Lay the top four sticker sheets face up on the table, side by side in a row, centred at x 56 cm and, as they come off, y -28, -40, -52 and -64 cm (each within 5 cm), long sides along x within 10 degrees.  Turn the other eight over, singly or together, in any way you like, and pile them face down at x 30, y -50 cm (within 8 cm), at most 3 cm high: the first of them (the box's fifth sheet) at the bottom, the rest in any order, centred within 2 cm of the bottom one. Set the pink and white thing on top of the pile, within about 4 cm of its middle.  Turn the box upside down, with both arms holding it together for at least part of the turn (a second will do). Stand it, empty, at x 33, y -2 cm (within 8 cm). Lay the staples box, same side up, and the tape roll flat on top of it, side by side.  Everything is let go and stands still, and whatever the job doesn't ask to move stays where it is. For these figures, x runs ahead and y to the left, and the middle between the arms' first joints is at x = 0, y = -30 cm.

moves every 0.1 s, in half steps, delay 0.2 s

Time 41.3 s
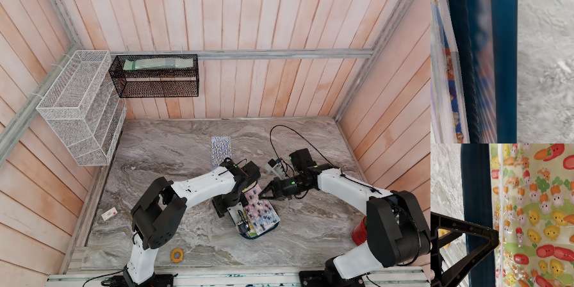C551 R541692343420560500558579520002 L513706336498600499410497457066

R507468510502498508499
R506464512505498509499
R505462515505498509499
R503468510505498509499
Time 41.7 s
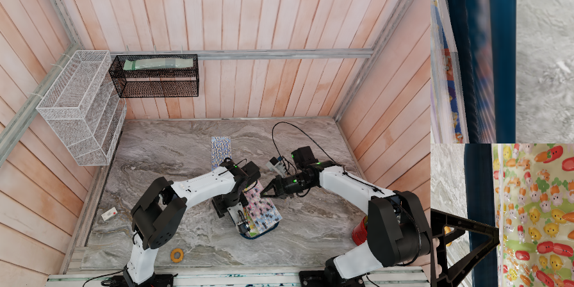C551 R542690344420560500559578521002 L512706336497600499410497457066

R501472506502498508499
R499476503502496508499
R499476503502496508499
R500476504502496508499
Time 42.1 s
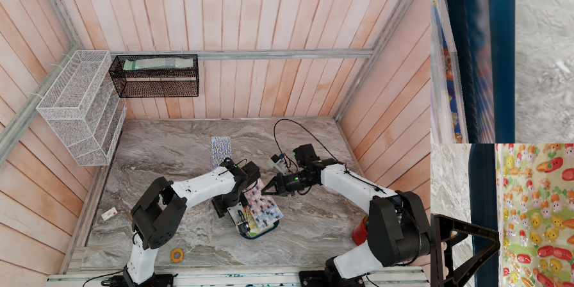C551 R543689345420560501559578521002 L512706335497600499410497457066

R500478504502498508499
R499482503502498508499
R497490499501498506499
R499494498
